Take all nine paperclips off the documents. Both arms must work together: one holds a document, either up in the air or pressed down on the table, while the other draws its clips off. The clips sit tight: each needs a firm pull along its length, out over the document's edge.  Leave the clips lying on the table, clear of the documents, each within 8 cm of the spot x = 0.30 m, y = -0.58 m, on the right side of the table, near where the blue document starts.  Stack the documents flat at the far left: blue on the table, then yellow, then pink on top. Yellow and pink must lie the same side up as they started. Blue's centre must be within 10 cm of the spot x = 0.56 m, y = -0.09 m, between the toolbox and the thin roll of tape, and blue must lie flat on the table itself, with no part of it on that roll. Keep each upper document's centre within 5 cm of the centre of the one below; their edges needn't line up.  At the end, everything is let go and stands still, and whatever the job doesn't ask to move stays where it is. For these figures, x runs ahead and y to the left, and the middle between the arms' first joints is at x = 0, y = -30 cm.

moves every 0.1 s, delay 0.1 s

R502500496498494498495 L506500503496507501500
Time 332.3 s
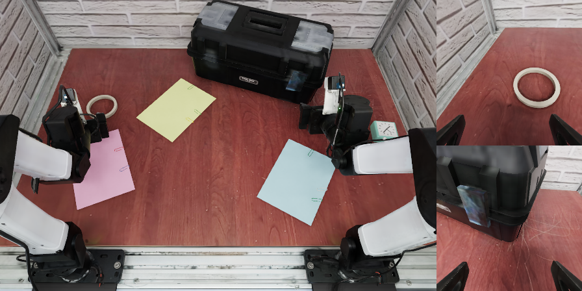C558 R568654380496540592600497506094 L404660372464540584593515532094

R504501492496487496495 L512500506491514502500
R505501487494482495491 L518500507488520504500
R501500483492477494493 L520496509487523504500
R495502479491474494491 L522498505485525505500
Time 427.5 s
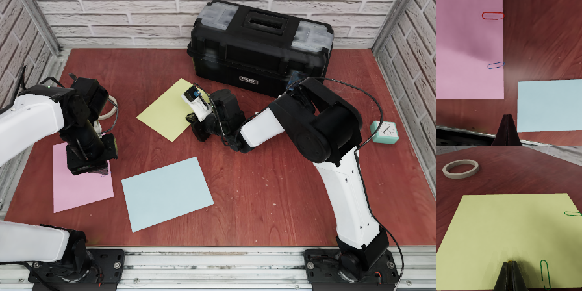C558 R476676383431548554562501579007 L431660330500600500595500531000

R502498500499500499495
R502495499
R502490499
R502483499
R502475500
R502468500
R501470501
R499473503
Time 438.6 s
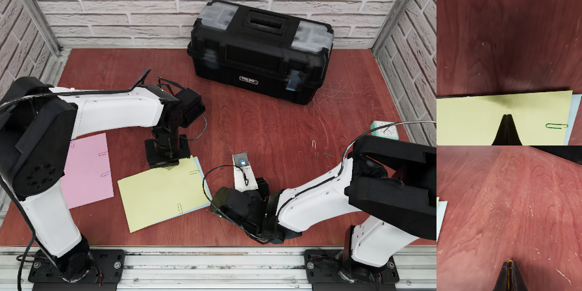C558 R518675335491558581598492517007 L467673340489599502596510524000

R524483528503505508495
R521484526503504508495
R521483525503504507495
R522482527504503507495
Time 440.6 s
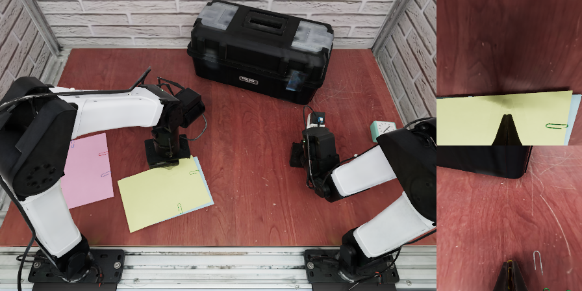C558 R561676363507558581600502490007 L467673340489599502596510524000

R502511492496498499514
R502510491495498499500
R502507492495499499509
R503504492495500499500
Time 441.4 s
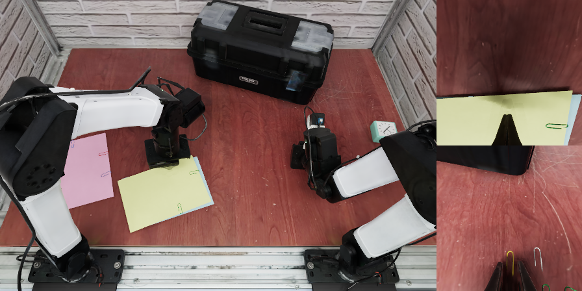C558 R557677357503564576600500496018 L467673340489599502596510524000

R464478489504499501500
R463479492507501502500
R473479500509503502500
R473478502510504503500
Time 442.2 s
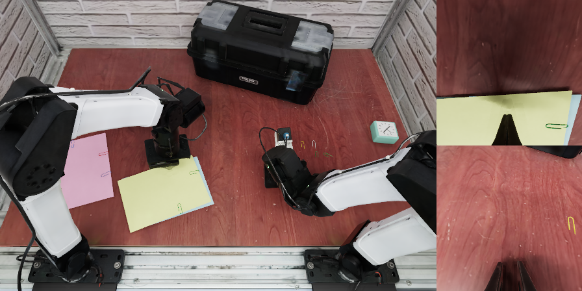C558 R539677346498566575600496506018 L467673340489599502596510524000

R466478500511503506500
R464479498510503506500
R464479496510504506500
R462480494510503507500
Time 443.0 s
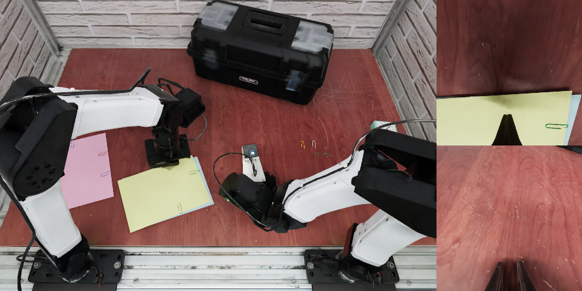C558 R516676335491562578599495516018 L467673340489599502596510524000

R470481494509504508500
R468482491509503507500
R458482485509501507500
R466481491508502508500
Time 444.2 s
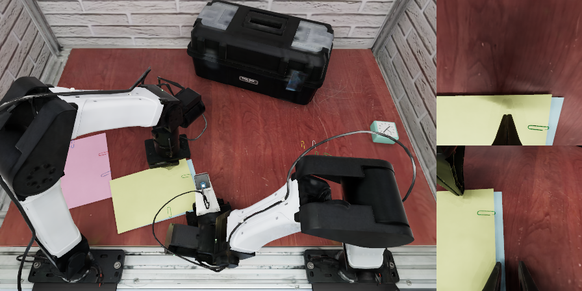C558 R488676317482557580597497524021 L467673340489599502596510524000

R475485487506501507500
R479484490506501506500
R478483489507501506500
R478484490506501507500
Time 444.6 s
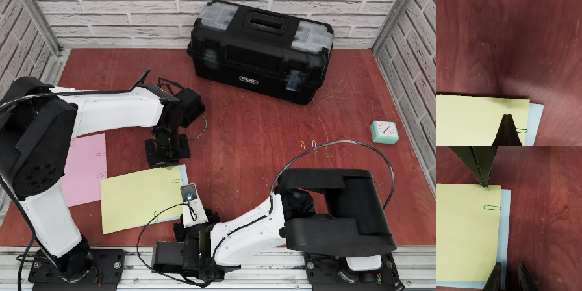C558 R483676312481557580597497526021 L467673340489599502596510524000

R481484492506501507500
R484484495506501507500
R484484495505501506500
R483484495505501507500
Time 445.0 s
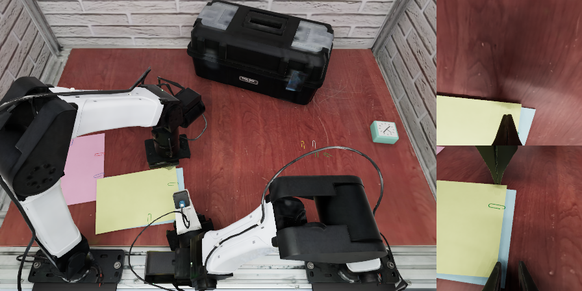C558 R480676310480556581596497526021 L467673340489599502596510524000

R482484494505501507500
R484484495505501507500
R486484497505501507500
R488484499505501507500
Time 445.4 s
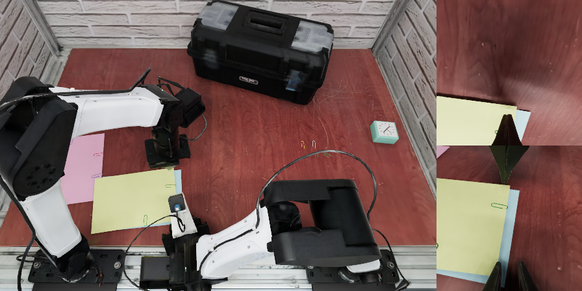C558 R478676308479556580596497527021 L467673340489599502596510524000

R489484500505501506500
R489484500505501506500
R489484500505501506500
R489484500505501507500
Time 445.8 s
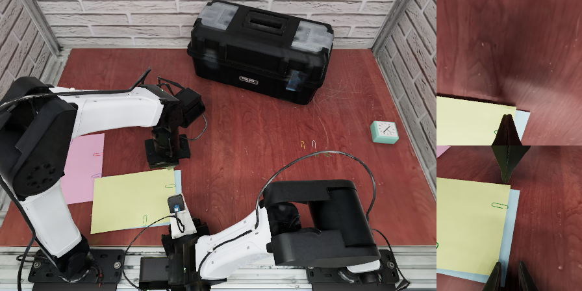C558 R477676308479555581596497527021 L467673340489599502596510524000

R491486500505501506500
R494489501504501505500
R496492501502501504500
R497495501501501503500
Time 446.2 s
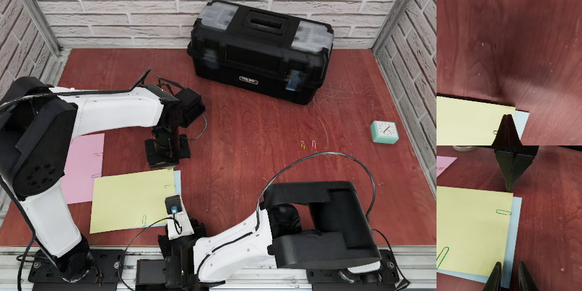C558 R476673308478551583597499526021 L467673340489599502596510524000

R498497500
R498498500
hold
hold
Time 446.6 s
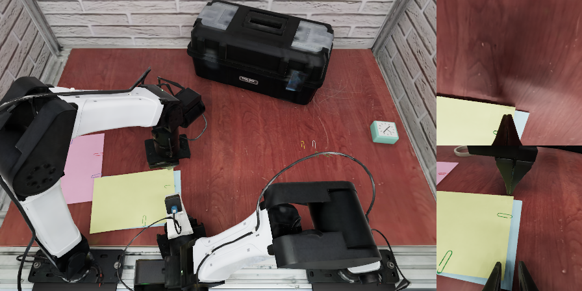C558 R475672308478550584597501525021 L467673340489599502596510524000

hold
R492495497 L499485497
R485490495499501500500 L497470494
R485490494 L496466493
R489498494500503497500 L493462487500505496500
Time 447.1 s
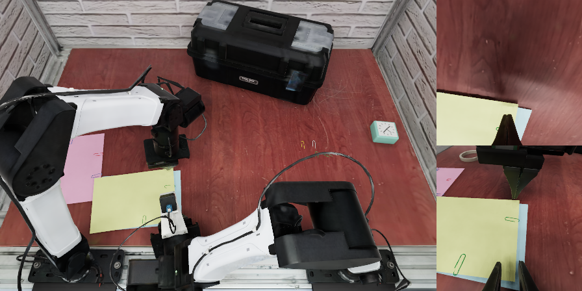C558 R469667307475550583597507525021 L467669339488599501596511524000

R496508495501506493500 L489464478500510494500
R496512495501507492500 L484473468498517492500
R496511495501508493500 L479484461496522492500
R503508498501506493500 L485493470495518494500
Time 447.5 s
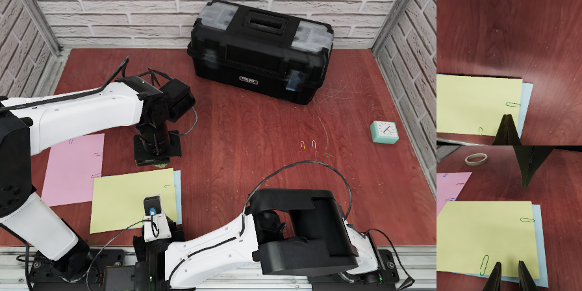C558 R463667304480550584598507520021 L463661332496600503599504514000

R503508499502506493500 L493496483497512496500
R502509498502507493500 L500497493498507498500
R496510497502507493500 L500497496499505498500
R496510496502507493500 L499497496500503499500
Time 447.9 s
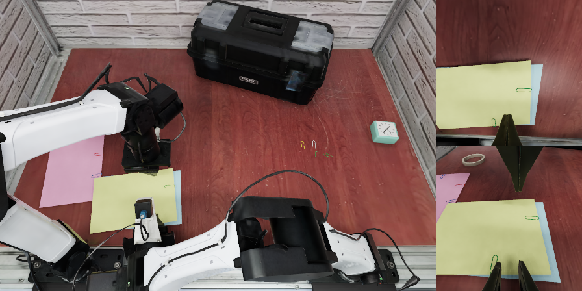C558 R458668303485550585599508513021 L461660329498600501600502505000

R500509496502507492500 L499497496
R502508497502506491500 L499497497
R507508499502505491500 L499497497
R509508499502504491500 L500498498
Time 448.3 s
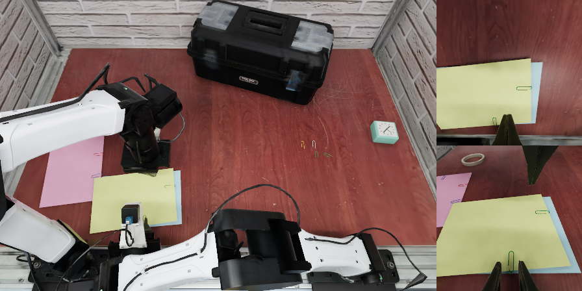C558 R454669302490550586599508507021 L461660329499600501600501503000

R509508500502504491500
R505508499502503492500
R505508499502503492500
R505508499502503491500
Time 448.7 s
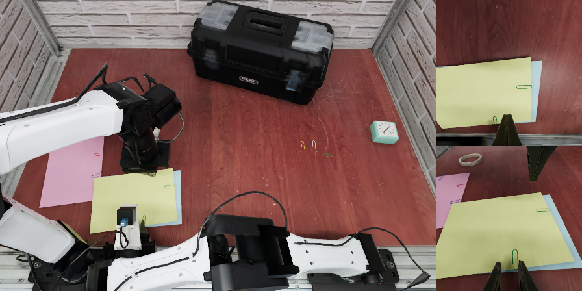C558 R452669301493550586600508504021 L461660328499600501600501503000

R505508499502503491500
R508508499502502491500
R512507500502501490500
R513506501501501491500
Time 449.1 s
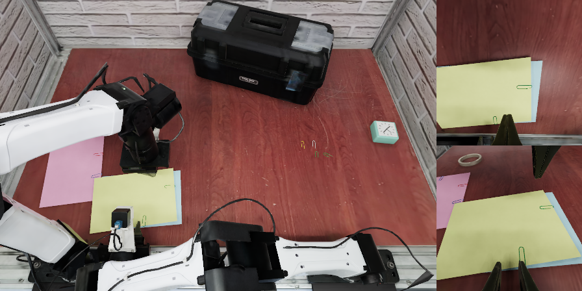C558 R451670300495549587600507501021 L461660328499600501600501503000

R511506501501500492500
R510507501501500492500
R510508501501500492500
R509508501501500493500
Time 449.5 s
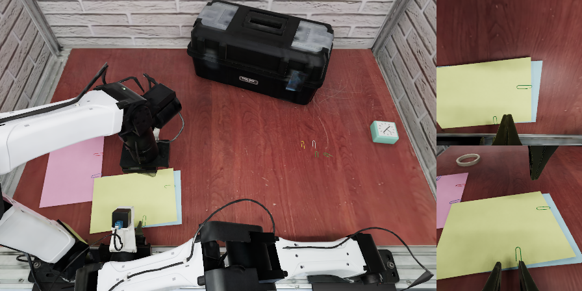C558 R452670301497549587600505501021 L461660328499600501600501503000

R506506501501500495500
R504503501
R502501500
hold
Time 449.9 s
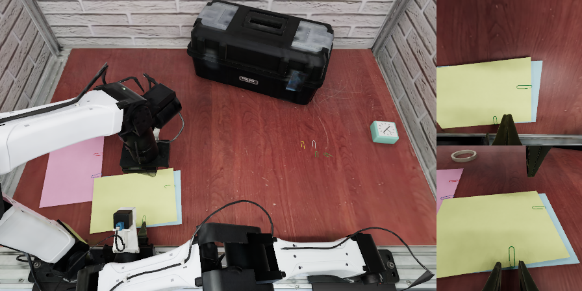C558 R453671301499549587600500501021 L461660328499600501600501503000

hold
R500500502500498500500
R500500504500496500500
R499499505499494501500
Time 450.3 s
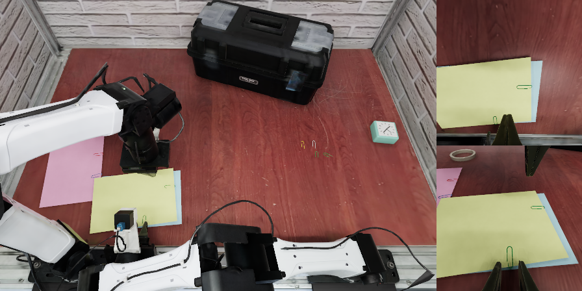C558 R455673301499547588600498503021 L461660328499600501600501503000

R494493506497494503500
R493493507497493503500
R489491507496493505500
R487486508496493507500
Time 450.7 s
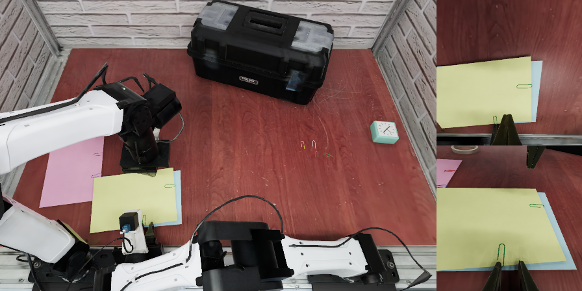C558 R457676302495547588599492509021 L461660328499600501600501503000

R485483509495493509500
R485485510495493509500
R485486510495493508500
R484490505495495509500
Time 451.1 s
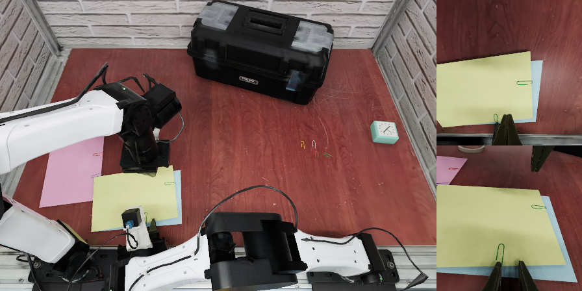C558 R458676304489548587598492517021 L461660328499600501600501503000

R483494501496497509500
R485498500496498509500
R487503500496499508500
R492506500495499505500
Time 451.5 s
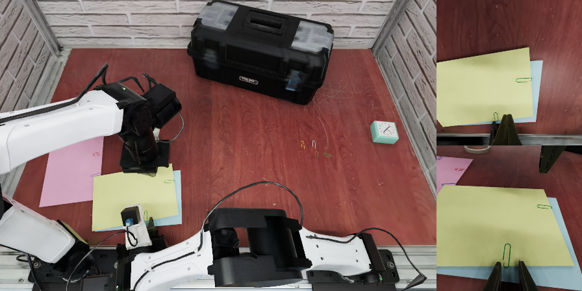C558 R456676304486547587598495519021 L461660328499600501600501503000

R494510499493499503500
R497513499492499501494
R498516498491499500495
R498515497491499500492
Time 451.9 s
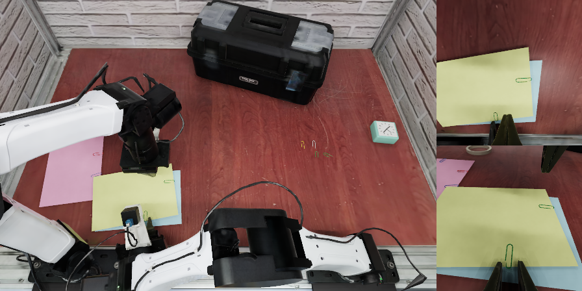C558 R455676304485547587598497519017 L461660328499600501600501503000

R500515498492499499495
R500515498492499499494
R501514498492499498500
R501514498492499498500
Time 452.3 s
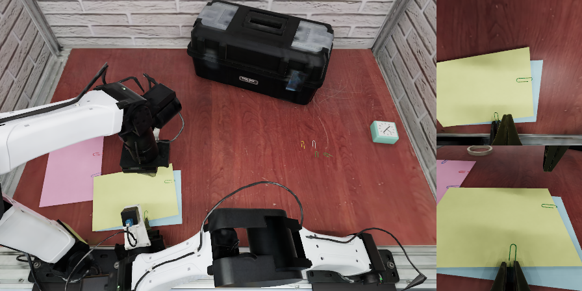C558 R454676304484547587598499519008 L461660328499600501600501503000

R501514498492499497500
R501513499493499498493
R501512499493499498493
R501506500495500499500
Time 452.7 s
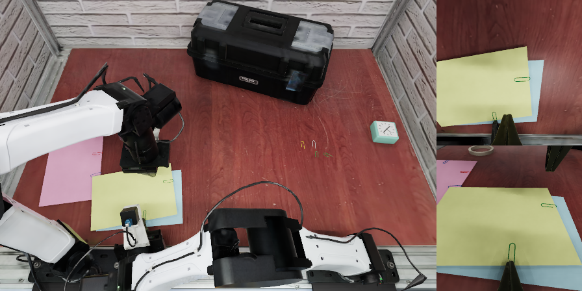C558 R454676304483548586598499520000 L461660328499600501600501503000

R499498501497501501500
R499495501497501501500
R499492501497501501500
R499485501497501501500
R499479501497501501500
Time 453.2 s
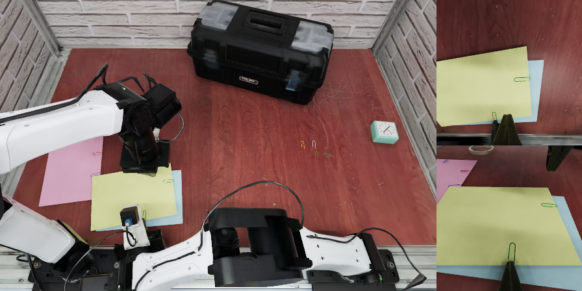C558 R454676304483548586598499520000 L461660328499600501600501503000

R498472501
R497466501
R495466501501501504500
R493466502502501506500
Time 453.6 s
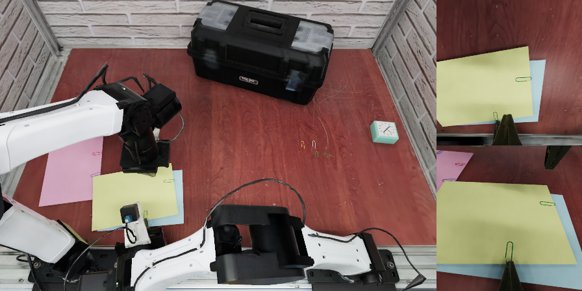C558 R456676304486553584598494520000 L461660328499600501600501503000

R491466502503501508500
R489466502503501509500
R489466502503501510500
R488466502503501510500
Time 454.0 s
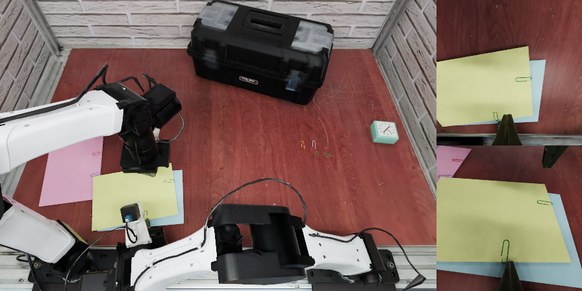C558 R457676304487554583598493520000 L461660328499600501600501503000

R488469503503501509500
R491476503504501507500
R497488503504501504500
R501498503503501501500
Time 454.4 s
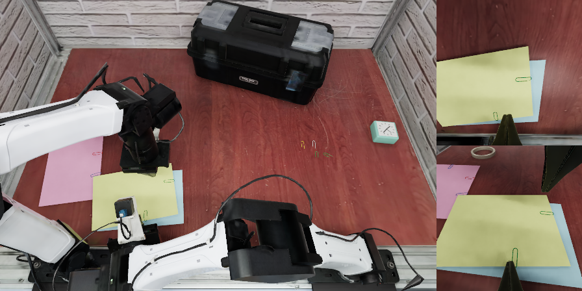C558 R453667304483552584598501520000 L461660328499600501600501503000

R501502502
R501503501
R501504501
R501504500
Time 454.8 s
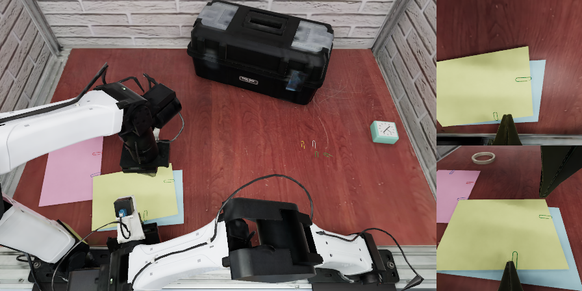C558 R453666304483550585598501519000 L461660328499600501600501503000

R501504500
R501504500
R501504500
R501504500
R501503500
R500503500
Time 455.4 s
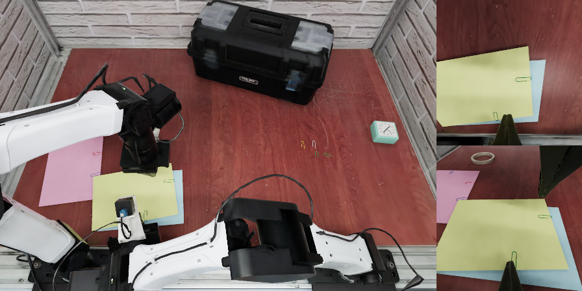C558 R453667304483550585598501519000 L461660328499600501600501503000

R500502499
R500502500
R500502503500497499514 L496500502500492500500
R501502506500494499505 L492500503500484500500
R501500509500492499500 L489500504500478500500
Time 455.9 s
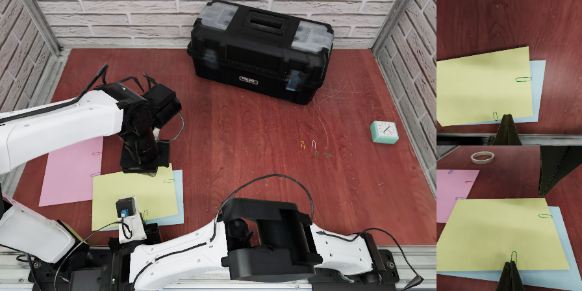C558 R455670305483550585598498520008 L461660328499600500600501507000

R496490510499490502500 L486500504500473500500
R489483508498489505505 L486499505500472499500
R487483507498488506506 L487498504501471499500
R486487506498487505506 L488497505501471499500
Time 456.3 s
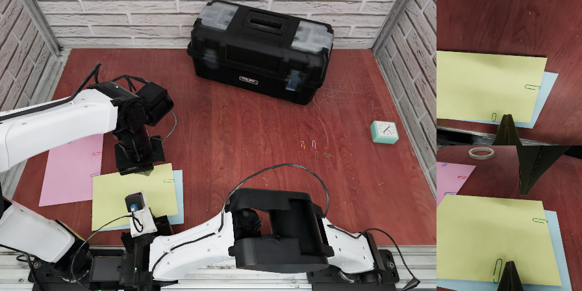C558 R458670310478549584596496527002 L456660330498600499595502533000

R487490506498485504505 L488497504501471499500
R486490507498484504500 L488497505501471499500
R485488507497483505500 L487498504501471499500
R483486507497481506505 L487498504501471499500
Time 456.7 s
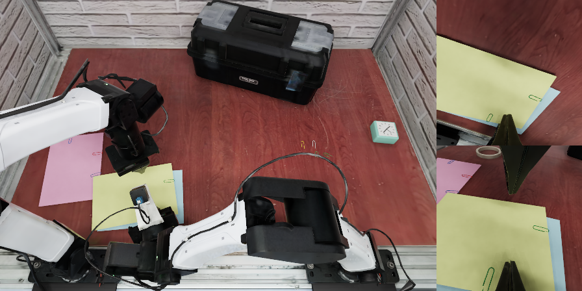C558 R459671314471551581593494537003 L452660331498600499582502557000

R483485507498480507505 L487498504500471499500
R482485508498477507505 L488498504500471499500
R481484508498475507500 L488498504500471499500
R480482508499472507500 L488498503500471499500
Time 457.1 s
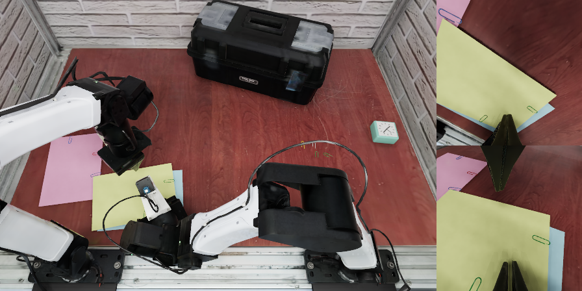C558 R461673319460553574586495551008 L448660332498600499563502577000

R479480507499469508500 L488498503500471499500
R478479505499468509500 L488498502500471499500
R478479503500468509500 L488498502500471499500
R478478501500467509505 L487498502500471499500
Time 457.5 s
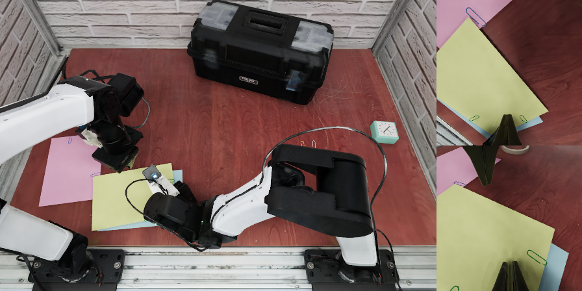C558 R462673324445556562573497568008 L443660334498600499540502592000

R480477499501467509505 L487498503500471499500
R483476498501467509505 L492498501500479499500
R485476496501468509500 L496499500500487499500
R487476494502468509500 L500499499500493499500
